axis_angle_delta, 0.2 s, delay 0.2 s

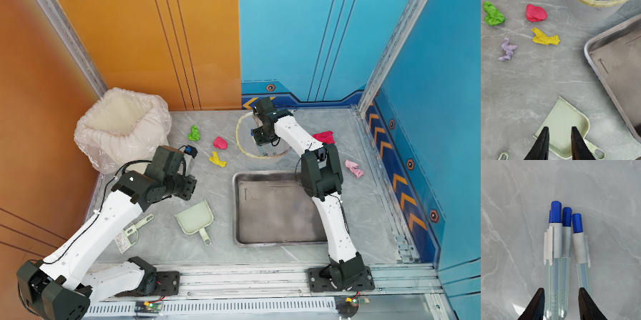R 533 -93 62, 38 14 -92, 35 -94 0, 33. L 263 157 208, 50 -26 -83, -46 -89 0, 22. Camera -120 -8 912, 55 1 -84, -2 -100 -2

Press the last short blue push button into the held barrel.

right position: -3.5 -1.3 8.1; rotation: 0.24 -0.97 -0.01 0.6; gripper: 3.3
left position: 0.0 0.0 0.0; rotation: 0.49 0.87 -0.02 0.1; gripper: 2.2
